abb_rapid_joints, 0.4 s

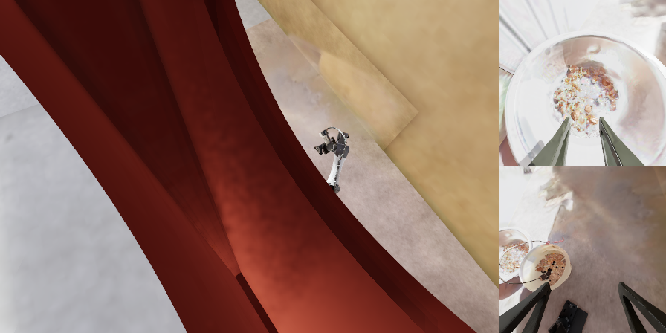R joints -115 70 103 -90 -34 -40, -7 -420 382, 32 -65 -69, -90 -43 -1, 93. L joints -46 135 120 -27 -2 -3, 444 -279 148, 54 -52 -67, -68 -73 2, 41. Camera 608 384 1904, -7 -43 -90, -99 17 0
T_ROB_R: MoveAbsJ [-114.6,70.3,103.5,-89.9,-34.1,-39.6], vmax, fine, tool0;
T_ROB_R: g_MoveTo 93.2;
T_ROB_L: MoveAbsJ [-46.2,135.1,119.9,-26.9,-1.9,-2.8], vmax, fine, tool0;
T_ROB_L: g_MoveTo 40.8;

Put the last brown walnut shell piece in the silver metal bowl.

T_ROB_L: MoveAbsJ [-46.5,134.9,121.6,-25.8,-2.3,-2.9], vmax, fine, tool0;
T_ROB_L: g_MoveTo 41.4;
